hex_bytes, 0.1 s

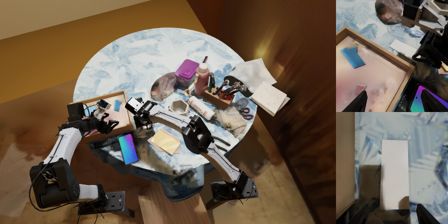R -147 894 514, -13 92 36, 95 2 31, 66. L -300 794 471, 51 63 58, 77 -4 -63, 74. Camera 942, -2 84 54, 100 2 0

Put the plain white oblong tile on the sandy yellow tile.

7FA8058167F97FD7FD4A880080080080080080039A
